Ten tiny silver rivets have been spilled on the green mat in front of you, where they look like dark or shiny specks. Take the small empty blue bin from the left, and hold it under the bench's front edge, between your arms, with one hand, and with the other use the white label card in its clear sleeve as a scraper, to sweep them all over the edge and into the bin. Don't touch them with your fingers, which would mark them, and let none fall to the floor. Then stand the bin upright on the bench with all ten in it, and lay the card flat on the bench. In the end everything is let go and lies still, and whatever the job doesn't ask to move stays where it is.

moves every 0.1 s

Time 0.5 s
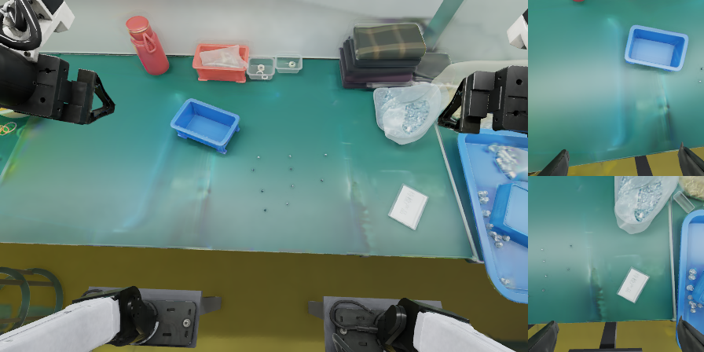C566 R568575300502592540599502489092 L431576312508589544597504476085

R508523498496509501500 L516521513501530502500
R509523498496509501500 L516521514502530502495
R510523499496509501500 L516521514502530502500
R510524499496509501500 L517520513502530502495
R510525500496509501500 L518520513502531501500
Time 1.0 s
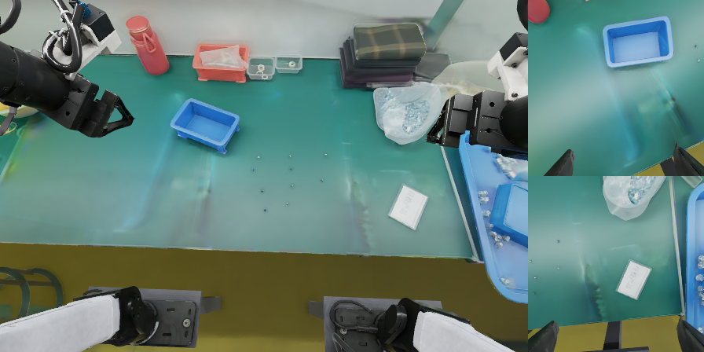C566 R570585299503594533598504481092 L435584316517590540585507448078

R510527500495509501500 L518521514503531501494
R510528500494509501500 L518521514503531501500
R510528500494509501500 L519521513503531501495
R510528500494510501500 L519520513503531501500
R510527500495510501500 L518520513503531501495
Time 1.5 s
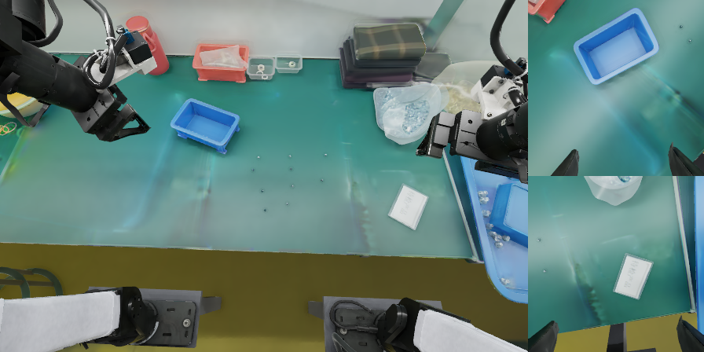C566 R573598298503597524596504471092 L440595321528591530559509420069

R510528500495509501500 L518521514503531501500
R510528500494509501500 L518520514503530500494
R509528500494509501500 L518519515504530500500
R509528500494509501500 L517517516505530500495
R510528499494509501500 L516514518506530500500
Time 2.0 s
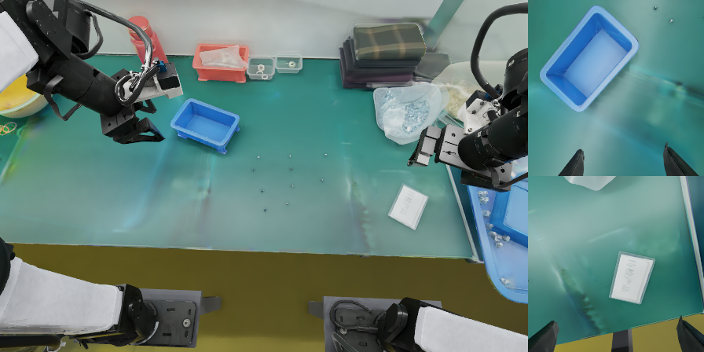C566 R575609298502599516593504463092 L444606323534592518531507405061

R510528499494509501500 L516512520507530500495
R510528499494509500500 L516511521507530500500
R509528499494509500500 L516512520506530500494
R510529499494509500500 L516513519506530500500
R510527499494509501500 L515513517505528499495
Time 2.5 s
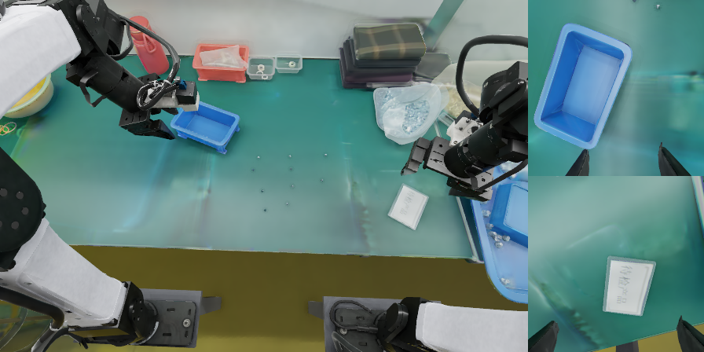C566 R577622298500600506589503454092 L449615329536593506492509401052

R509524498495508501500 L514511514505525499500
R508519499496507500500 L512508514505522499500
R506511500498505499500 L509502511504515499500
R505510500498504499500 L508500510504513499500
R506509500498504499500 L507500509503511499500
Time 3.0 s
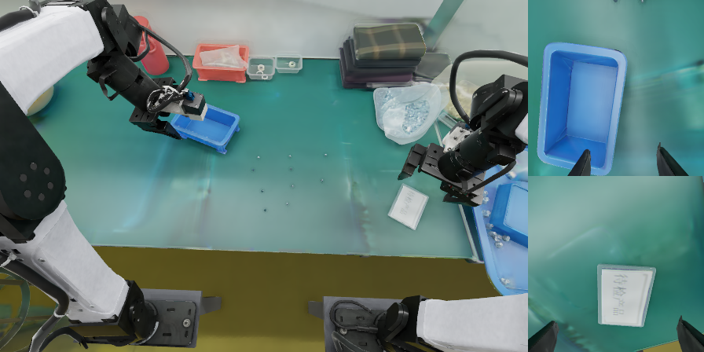C566 R579629298499600502586502449092 L452620332536593499471511405051

R506511500498504499500 L507502509503511499500
R506511499498504499500 L507504509502510499500
R506510499498504499500 L506503509502510499500
R506510499497504500500 L506503509502510500500
R506508500498504499500 L506501508503508500500
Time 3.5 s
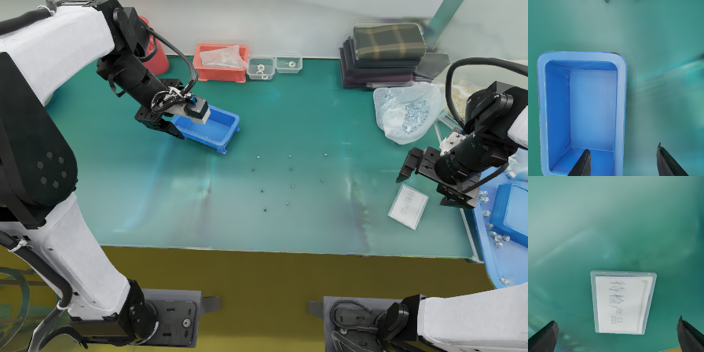C566 R579632297498600498584501446092 L454623333536593496461511408051

R505505501499503499500 L505499507502506499500
R505502502 L504498506502504499500
R505502501 L503498506502503499500
R505502501 L503497506502502499500
R505501501 L503497505
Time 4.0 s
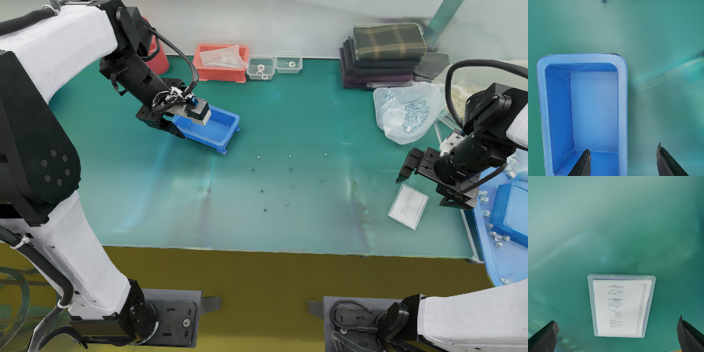C566 R580633297498600498584501445092 L454623334535593496458512410051

R503501500 L503498504
R502501501 L503499502
L502499502
L501499501
hold
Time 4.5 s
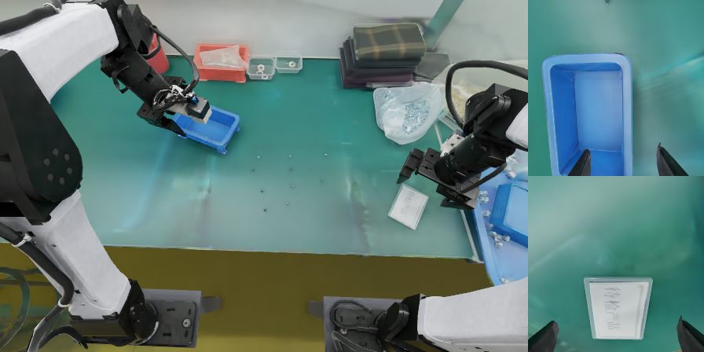C566 R580634297499600498583500445092 L454622335536593496457513410051

hold
hold
R500504500501500500495 L500509500
R500509500501500500495 L499519501
R498513497499500500493 L498529499
R497515495498500501495 L497536495497500500500
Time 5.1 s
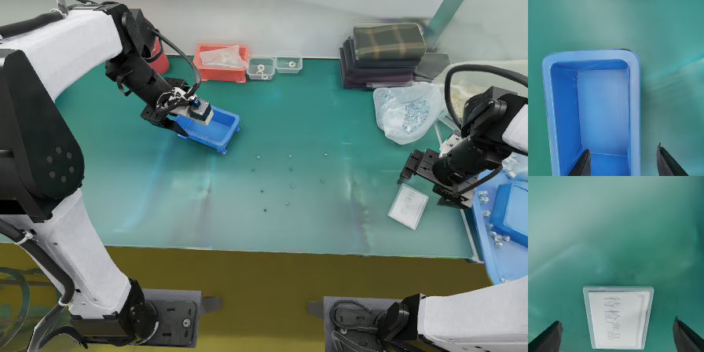C566 R581636298500600500583500444084 L455627336536593498457515411051

R497516495 L496537493496499500500
R497515495 L496535494497499500500
R497515495 L497525494
R497515495 L498515493497500500500
R497511496 L498508493
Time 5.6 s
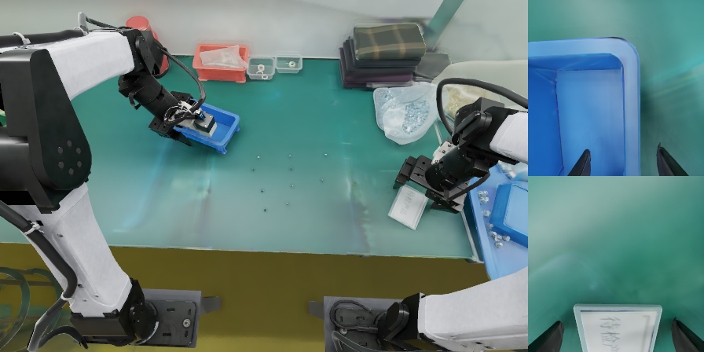C566 R581642298500600499583500444083 L455635336536593496457513411051

R497506496 L497507495
R497505496 L497507495
R497505496 L498506495
R497505496498499501495 L498506495498499500495
R497505496498499501495 L498504497499499500495
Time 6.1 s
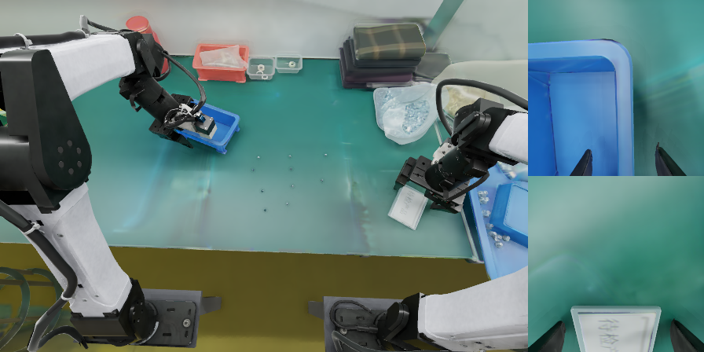C566 R581642298500600499583499444080 L455636335536593495456512411048

R496504496499499501490 L498502499500499500490
R496504496499499502490 L498501500500499500490
R496504496498499502490 L498500500500499500490
R495504496498499502490 L499500500500499500490
R495504496498499502490 L500500500500500500490
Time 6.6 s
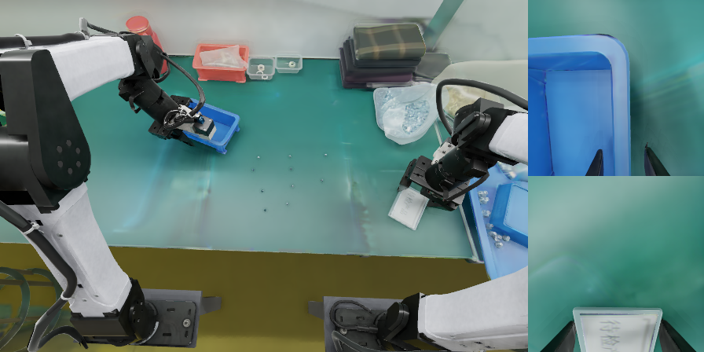C566 R581642298501600500583499444063 L454637335536593495457512411029

R496504496498499502490 L500499500500500500490
R496504496498499502490 L500499500500500500490
R497504496498499501495 L500499500500500500490
R497504496498499501495 L500499500500500500491
R497504496498499501495 L500499500500500500492
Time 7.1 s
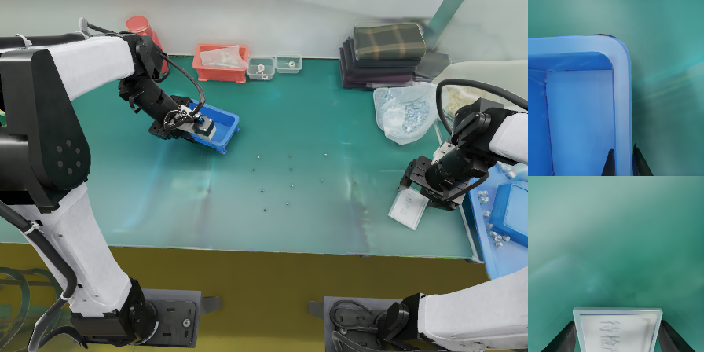C566 R581642298501600500583499444062 L454637335536593495457512411011

R497504496498499501505 L500499500500500500494
R497504496 L500499500500500500495
R497504496 L500500500500500500495
R497504496 L500500500500500500495
R492490496 L500487500500500500505
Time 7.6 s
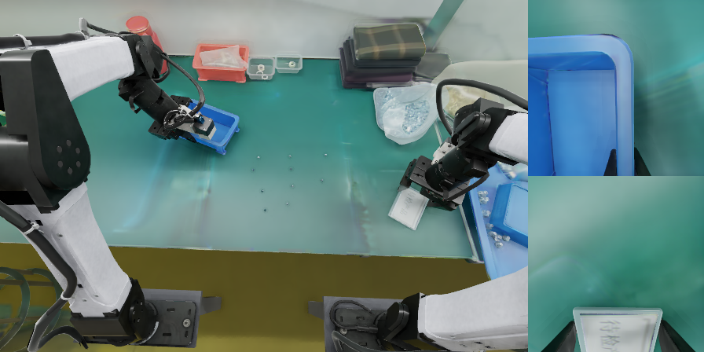C566 R581642298501600499583499444062 L454637335537593495457512410010

R488475496 L500475500
R486462498 L500464503
R488448511506500499500 L500456509505500500500
R496453522511501497500 L499464512507500500500
R501466522511501496500 L499472511507500501500
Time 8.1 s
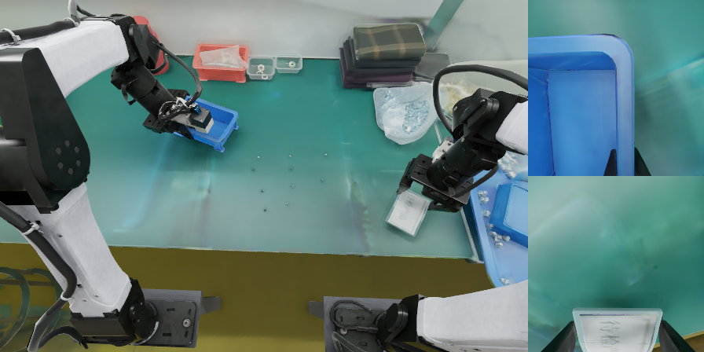C566 R576633294498600492583498445062 L454630333537593490457507410010

R501479516508501498500 L500478509507500501500
R501482513507501498500 L500480508507500500500
R501482513507500498500 L499480508506500500500
R501482513507500498500 L499480507506500500500
R501484512506500498500 L500482507506500500500
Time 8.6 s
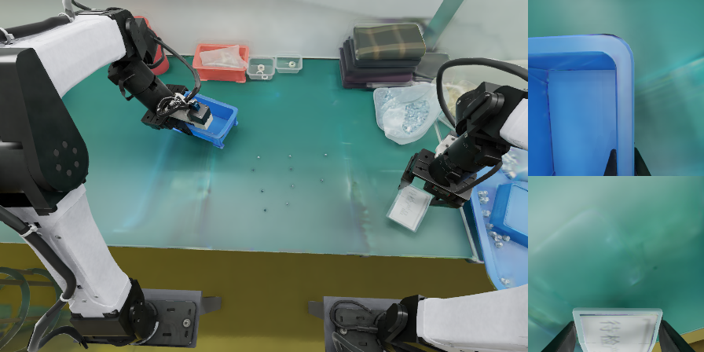C566 R576631296499600495583498444062 L454627334537593493457510410010

R501489508505500499500 L500488504504500500500
R500495503 L500495502
hold
hold
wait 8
R497500505 L506501487500498500500
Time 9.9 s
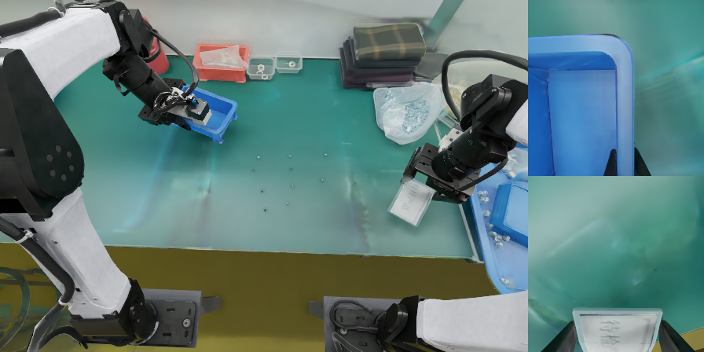C566 R576629297500600499583500444062 L454625335537593496457513411010

R493500510501499499500 L512501473500497500500
R490500514502499498500 L518500459500495500500
R492502511 L516496468500496500500
R494503512502500499500 L518497467500496500500
R494503515 L518501464499495500500
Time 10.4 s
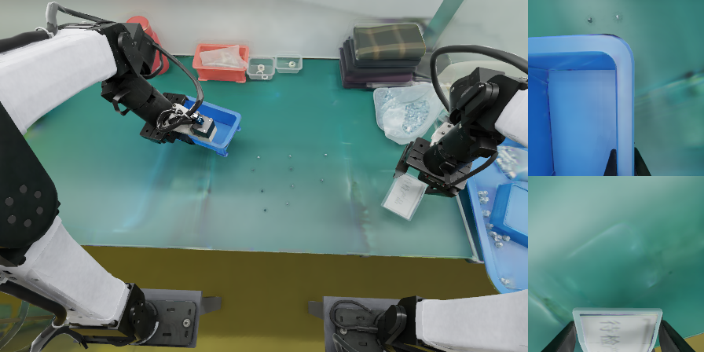C566 R573627301501600502584500446062 L458624323537593499462514409010

R492503517502500498500 L521503455498494500500
R494505513 L516501467499495500500
R494507512500500498500 L515501467499495500500
R494507513500501498500 L516504464499494500500
R493507517501500498500 L519505455498494500500
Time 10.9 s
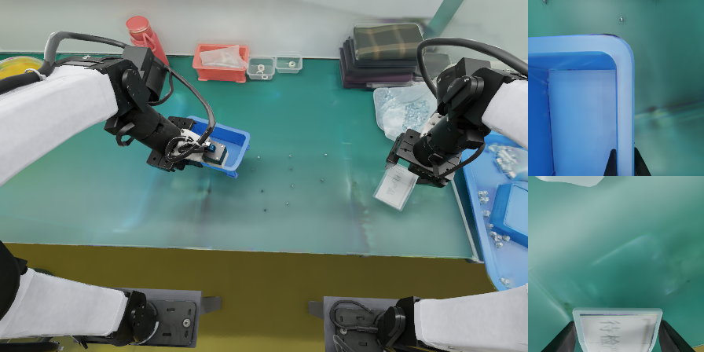C566 R569627306501600506585502448062 L464623309537593502466516407010

R496507513 L515503467498495501500
R497507512500501497500 L513504467498494501500
R495507513500500497500 L514506464498494501500
R494507517501500496500 L516507456498493502500
R497507513500500497500 L511505468499494502500
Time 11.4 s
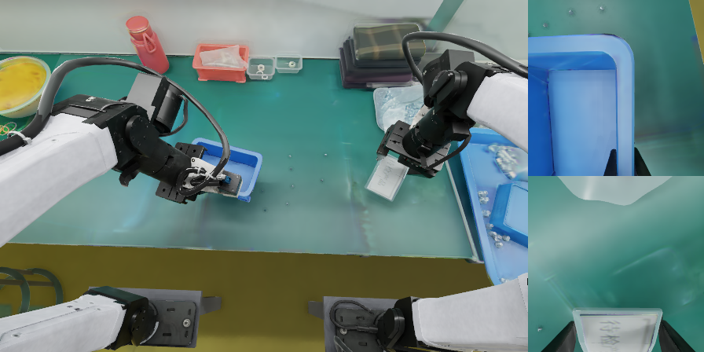C566 R565626311502600509586503449062 L471621295538592504470517406010

R497508512500501497500 L510507468498493502500
R496507514500501496500 L511509465498492502500
R494507516501500496500 L513508458498492502500
R497508513500501496500 L508507470499493502500
R498508512500501496500 L508508471499492503500
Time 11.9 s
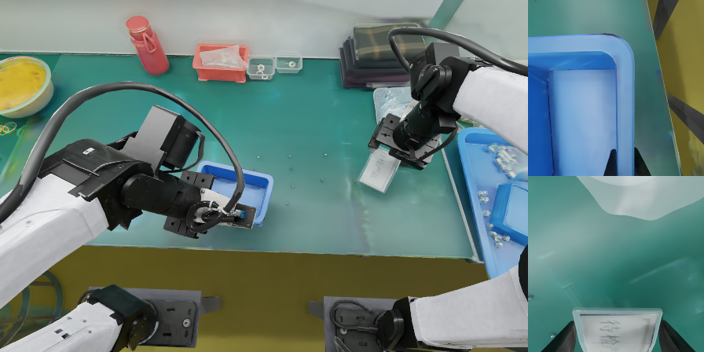C566 R562626315504599512587503451062 L476620282539592507474518405010

R497508514501501496500 L509510466498491503500
R494507517501500496500 L511510459498491503500
R497507513500500496500 L506509472499490503500
R497508513500501496500 L505510473499489503500
R497508514501501496500 L506511470499488504500
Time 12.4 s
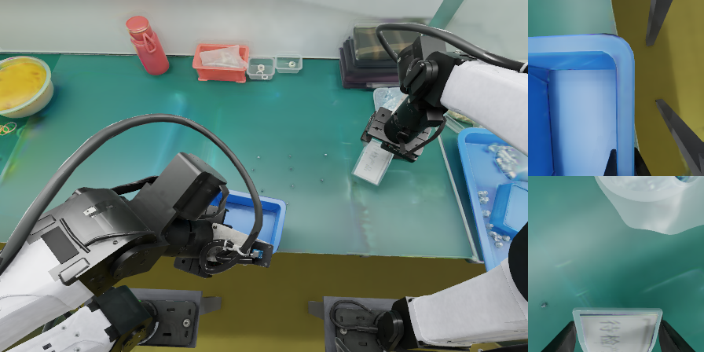C566 R559626320505599515588503452062 L482620267539592508477518404010

R494508517501500496500 L510510464499489504500
R497509513500500496500 L505509477500488504500
R497509513500501496500 L503510478500486504500
R496509514501501496500 L505511474501486504500
R494508518502500496500 L508510468501487503500
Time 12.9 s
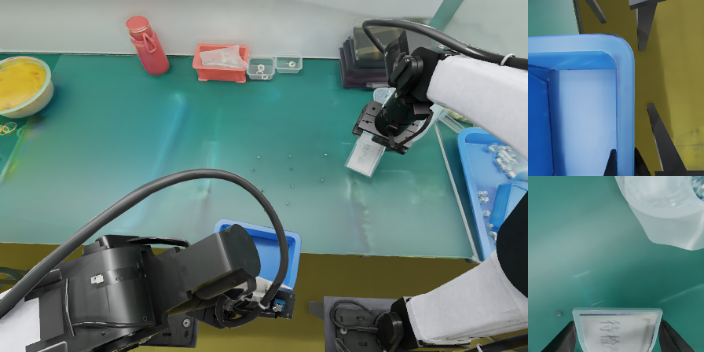C566 R556626325507598519588503453062 L488620251538592508479516404010

R497508513501500496500 L503510481502486503500
R496508514501501496500 L504512483503485502500
R495509517501501495500 L508514479504486502500
R494509518501500495500 L509514479504487502500
R493509519501500495500 L505527492504487502500
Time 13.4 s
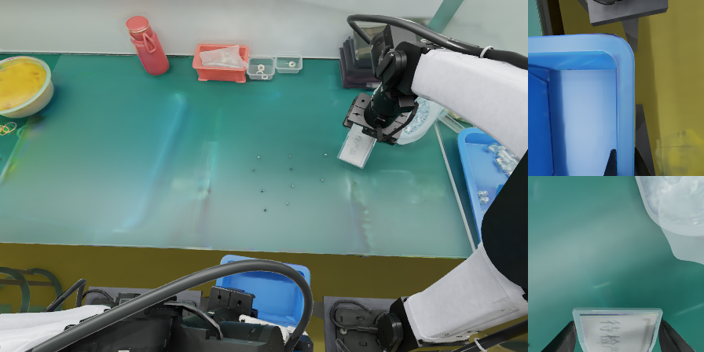C566 R552626331508597522589502455062 L492623238535593509485515402010

R492509521502500495500 L504536502505488500500
R494509518502501496500 L497535506505491501500
R494510517502501495500 L491541507505494504500
R494509518502501495500 L494543508505496502500
R494509517501500495500 L492540507505497504500
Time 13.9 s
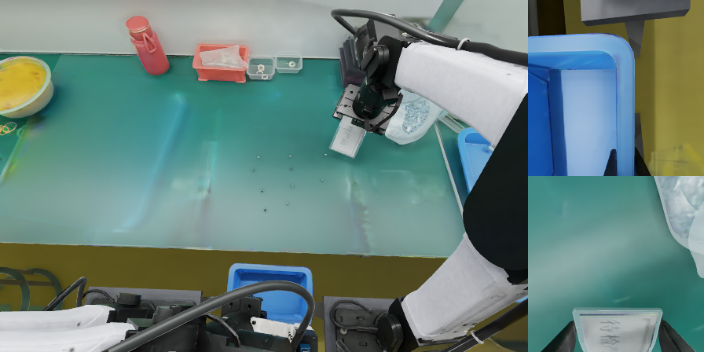C566 R548626338510596527590502457062 L495635238537592512493515401010

R494510518501500495500 L488543507505498505500
R493510520502500495500 L491545508505498503500
R494511517502501495500 L489541508505498504500
R493511517502501495500 L485543508505498506500
R493510519502501495500 L489544507505499504500
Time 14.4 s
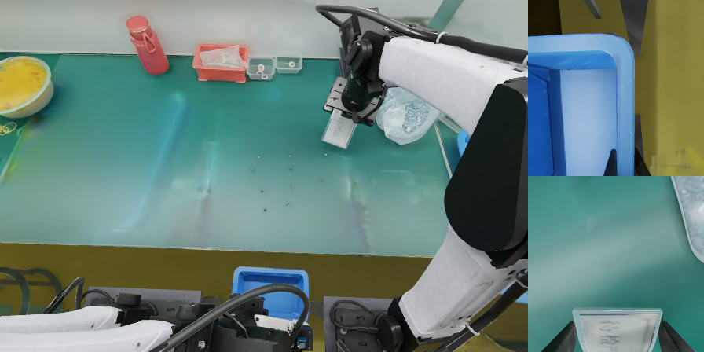C566 R544625344512594531591502459062 L496650238538592512493515401010

R495510518502501495500 L487540507505499504500
R498511512501501496500 L485534512505499506500
R502511507500501496500 L491527516505499504500
R504511505499502497500 L498518523505499504500
R503511505499502497500 L498510525504500505500
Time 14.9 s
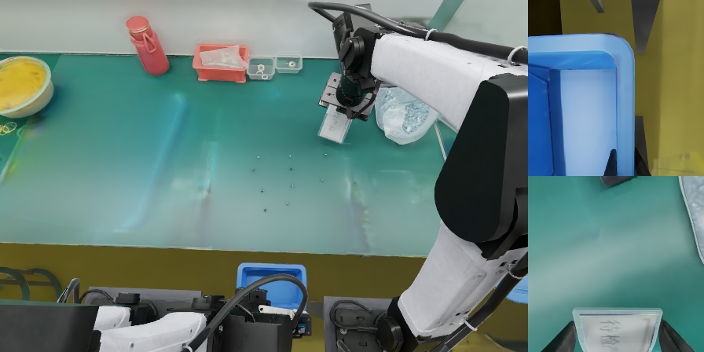C566 R542625347513594533591502460062 L496660242535593514496516401010

R503511504499502497500 L505502524503501503500
R504512503499502497500 L511498520503503501500
R503510502499501497500 L508500516503504501500
R502506501 L501503510503503502500
R501502501 L500503509503503503500
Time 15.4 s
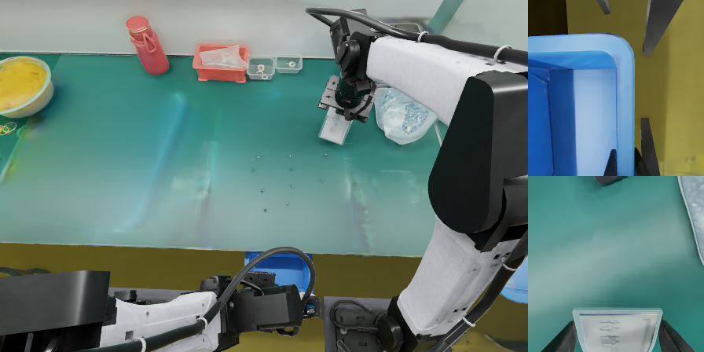C566 R543628348516594531591499458062 L501659249535592515495517402010

L501502509502502502500
L502502510502501502500
L501503509502501502500
L501503509502501502500
L501503509503501502500
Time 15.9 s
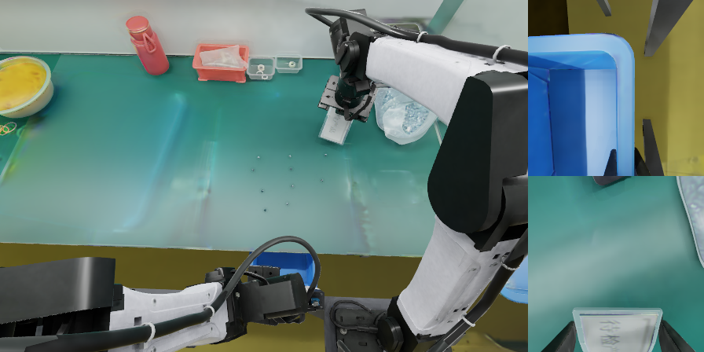C566 R543628348516593532591498458062 L503659251536592514495517402010

L500503507503501502500
L498503505502501503500
L496504504502500503500
L496504503
L496504502
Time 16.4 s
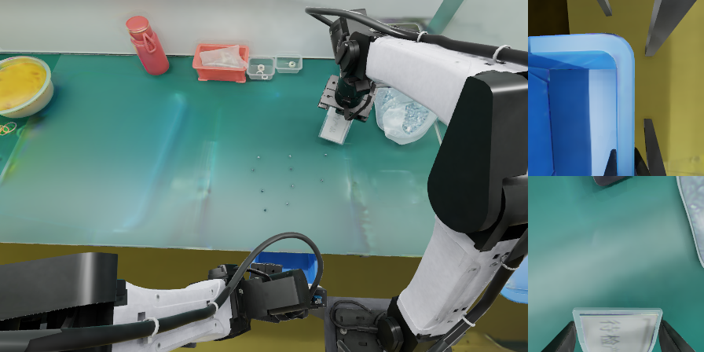C566 R543628348516593532591499458062 L504658252535593514494517402010

L496504502
L497503502
L498502502
L498501502
L499500502
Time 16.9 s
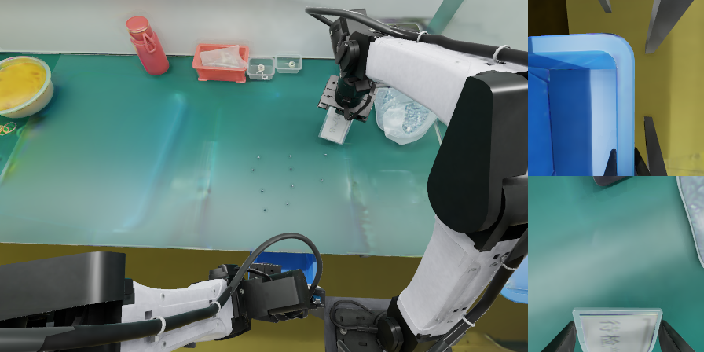C566 R543628348516593532591499458062 L503659252534593515494518402010

hold
hold
hold
hold
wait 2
R499513498
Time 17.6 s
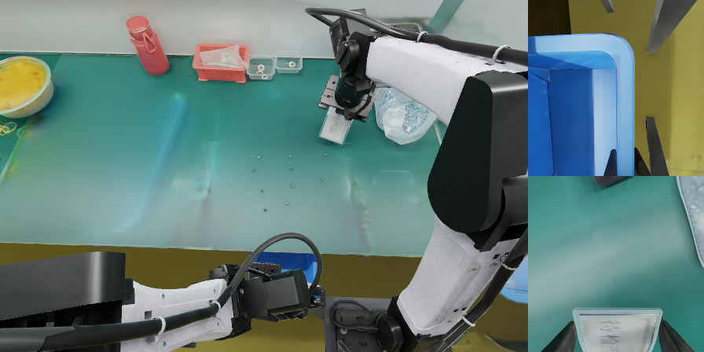C566 R543628349516593533591499458062 L503659253534593516494519402010

R498525496
R496532484497499500500
R496537471493499499500
R492527463494499499500
R489516459496498499500
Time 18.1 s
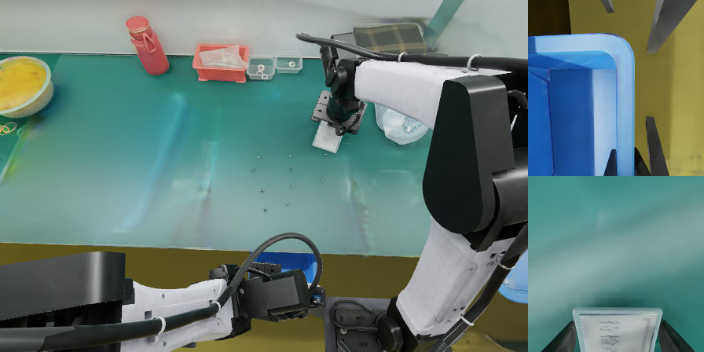C566 R540637346515593534592500460062 L503659253534593516494519402010

R489505457497498499500
R489491460
R489491460501499500500
R490493460502499500500
R492494460501499500500
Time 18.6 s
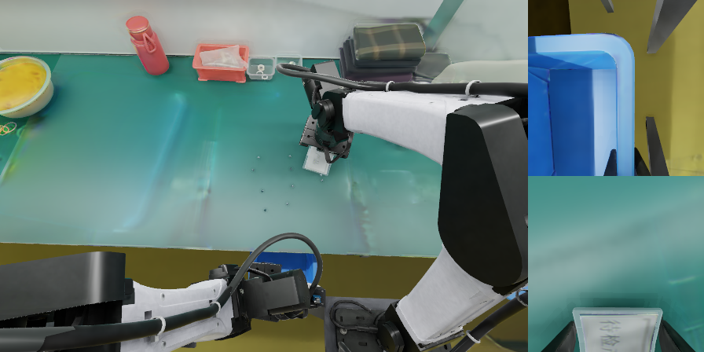C566 R532639331513594532594499465062 L503659253534593516494519402010

R493494459
R494494460501500499500
R494495460502500499500
R495496461502499499500
R496497461
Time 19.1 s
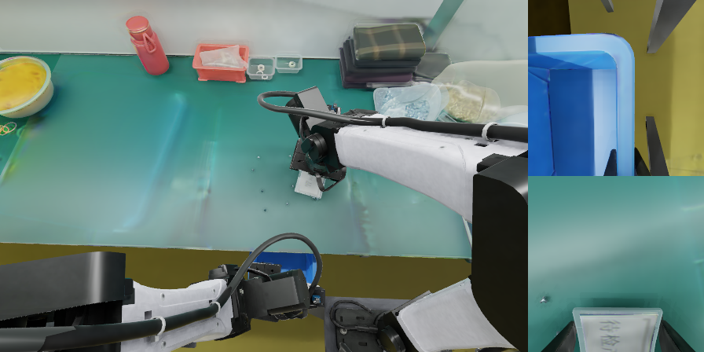C566 R525638315511594533595499470062 L503659253533593516494519402010

R496497460501500499500
R496498460501500499500
R497498459501500499500
R499499458500500499500
R501500458
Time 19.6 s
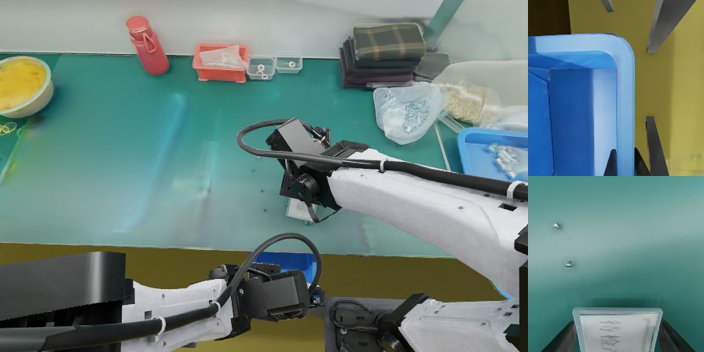C566 R519637303509594534597499475062 L503659253533593516494519402010

R501500459500501499500
R502500461
R504501464501502499500
R506501468501502498500
R507502469501503498500
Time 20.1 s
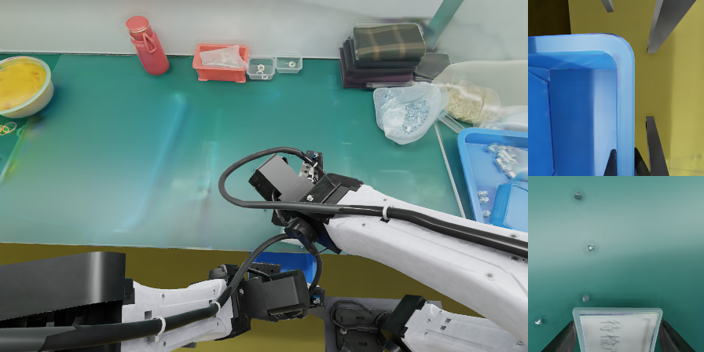C566 R515637289508594534598500478062 L503659253533593516494519402010

R507502470501503498500
R508502471501503498500
R510492480501504498500
R512482489501504498500
R510473497502504499500
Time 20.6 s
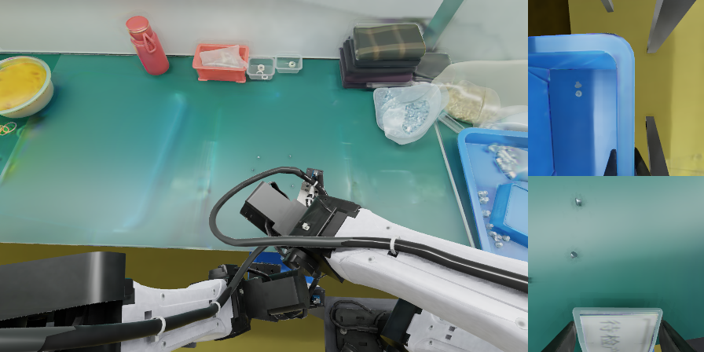C566 R515635279511594532597496478062 L503659253533593516494519402010

R503466503504502502500
R500474504504502503500
R502485503504501502500
R505493501
R506495500
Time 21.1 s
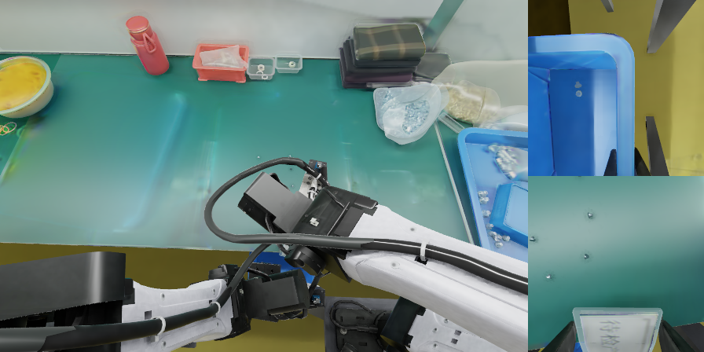C566 R514628280509594533597499477062 L503659253533593516494519402010

R506495500
R506495500
R505496500
R504499500
R503501499
